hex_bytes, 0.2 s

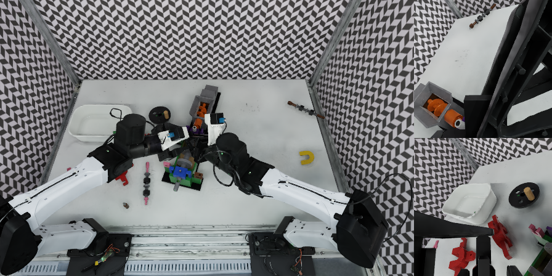R -41 645 393, -69 28 67, 69 55 48, 25. L -66 657 398, 81 38 44, 29 40 -87, 57. Camera 880, 1 85 52, 100 -1 0

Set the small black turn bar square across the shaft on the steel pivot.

8018038067FB7FD7F5C38800800800800800800D93
